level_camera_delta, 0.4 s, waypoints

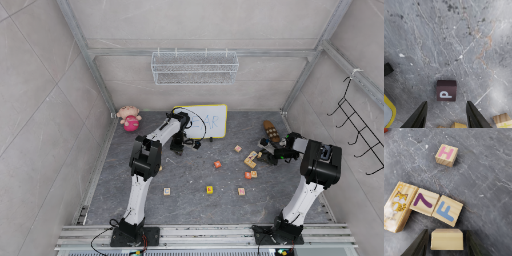R 388 869 510, -64 71 29, 43 2 90, 48. L -65 842 533, -1 100 0, -21 0 -98, 51. Camera 884, 1 77 63, 100 -1 0

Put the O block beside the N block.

R499499500500500500459 L500505500500501500501
